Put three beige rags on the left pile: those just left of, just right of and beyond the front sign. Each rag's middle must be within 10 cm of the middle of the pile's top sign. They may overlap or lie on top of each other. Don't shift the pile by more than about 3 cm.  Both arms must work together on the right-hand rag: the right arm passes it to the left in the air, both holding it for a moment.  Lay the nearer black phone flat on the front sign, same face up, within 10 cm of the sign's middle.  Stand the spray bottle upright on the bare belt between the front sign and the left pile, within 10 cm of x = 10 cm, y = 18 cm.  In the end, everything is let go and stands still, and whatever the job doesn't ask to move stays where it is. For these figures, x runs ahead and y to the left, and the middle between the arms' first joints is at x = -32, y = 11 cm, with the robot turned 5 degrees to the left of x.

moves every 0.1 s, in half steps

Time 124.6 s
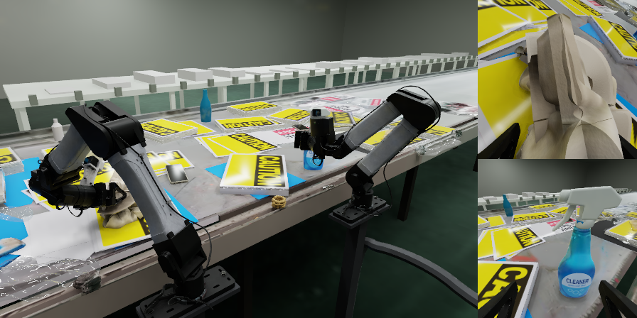C521 R573586548499509600600503500091 L409611469537547580592472474087

L505516503503500493500
L504510502503500495500
L504508502503500495500
L505510503
L505510503503502495500
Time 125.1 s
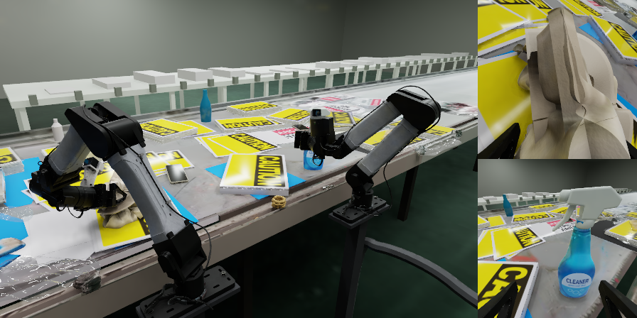C521 R573586548499509600600503500091 L409612469538547580592470474087

L505508503
L505510503
L504510502
L504508502
L503508503
L503508503
L503508503
L503510503
L501498489504500495505
L496486474503500497505
L488472459503500499505
L482462448
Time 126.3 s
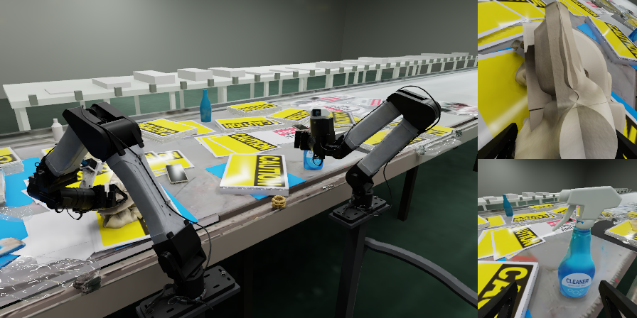C521 R573586548499509600600503500091 L409611466539546580591468474093

L475448444
L479440444501498503500
L483432446498494504500
L487424448497492505500
L482400452492484512500
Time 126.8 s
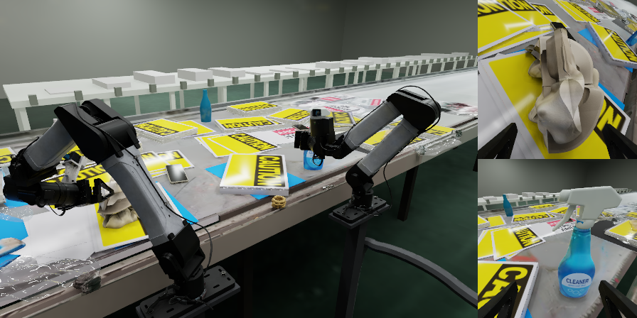C521 R573586548499509600600503500091 L404603457536546581592468477094

L476380456489476519500
L484408468489480515500
L488446479490486507500
L491488487492492498500
L494510489491494496500
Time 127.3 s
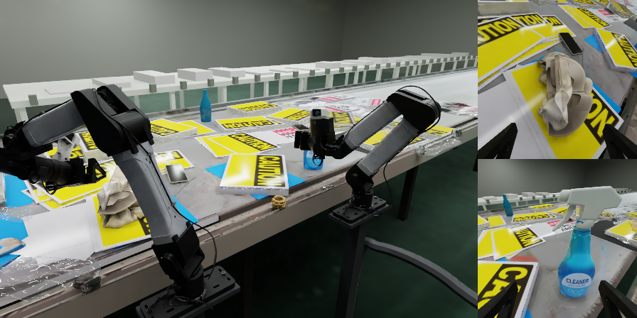C521 R573586548499509600600503500091 L401587453525550583596476486094

L493510490493496497500
L493508490494496499500
L493508490494496499500
L493508490494496499500
L493506492496496500500
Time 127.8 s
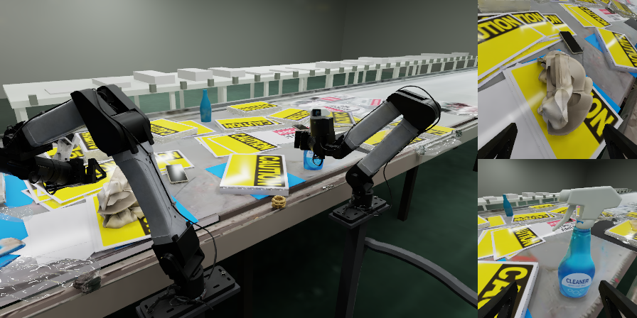C521 R573586548499509600600503500091 L401587452525551582596475487094

L493506492
L493506492
L493506492
L493506492
L494506493
L496504494
L499504497
L499502497
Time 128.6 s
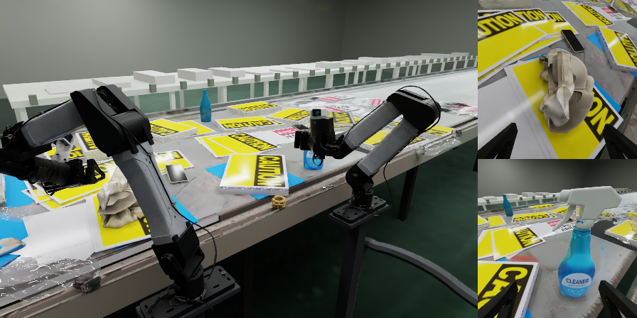C521 R573586548499509600600503500091 L401588451524552582596475488094

hold
L515468525497494503500
L532434550493486506500
L546414576491480511500
L553402595492478516500
L541428592493474515500
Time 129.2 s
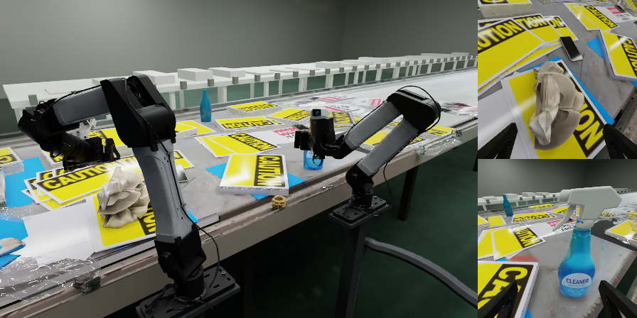C521 R573586548499509600600503500091 L410576463517557580598480494094

L526460582491472509500
L514480570490472507500
L514488570494472508500
L519486573497474512500
L524484577498476514500
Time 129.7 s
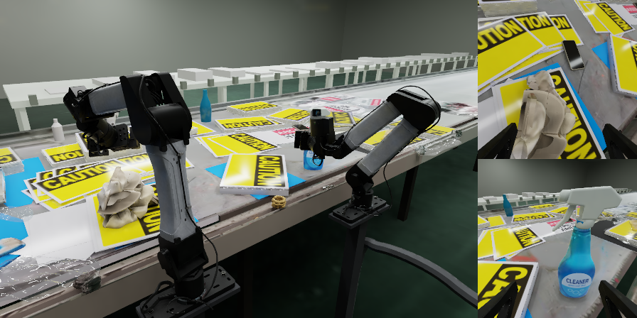C521 R573586548499509600600503500091 L418575476508563577598480506094

L521480583499476517500
L520480582501476518500
L517480583501474518500
L500480562504478515500
L498484567504478515500
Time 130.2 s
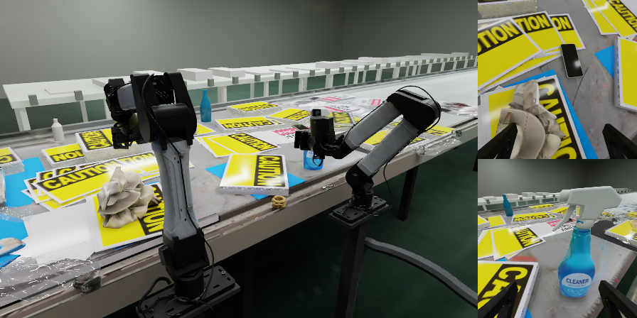C521 R573586548499509600600503500091 L428575491498568573598487515094

L499490574504478515500
L506492587504480515500
L516500595504482515500
L509504595506482516500
L503506589507480514500
